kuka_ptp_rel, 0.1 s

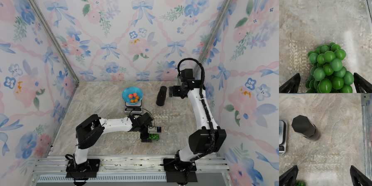R joints 0 89 96 -66 0 0, 379 -305 258, 50 0 -87, -1 -100 0, 91. L joints -62 115 76 -23 17 30, 179 -133 40, -5 -53 -85, -99 11 -1, 91. Camera -122 -48 885, 63 -1 -78, -1 -100 0

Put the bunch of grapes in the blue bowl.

R: GRIP(92.8)
L: PTP_REL {A1 -0.02, A2 -0.02, A3 0.04, A4 -0.08, A5 -0.11, A6 0.05}
L: GRIP(82.1)
